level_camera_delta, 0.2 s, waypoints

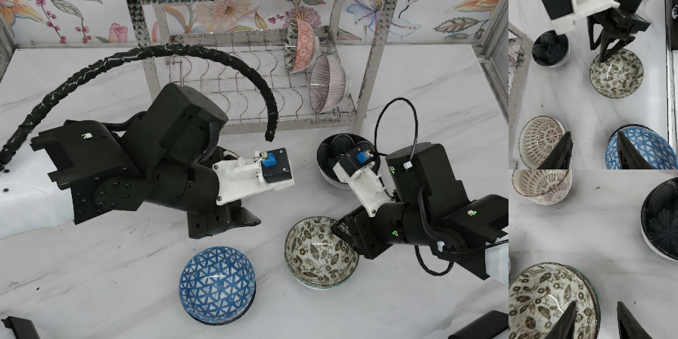R 145 623 341, -47 77 43, 79 15 59, 39. L -7 517 310, 61 76 24, 14 20 -97, 44. Camera 708, 0 81 58, 100 0 0

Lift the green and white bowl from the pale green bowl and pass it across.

R503512494498501499499 L500500500500500500501
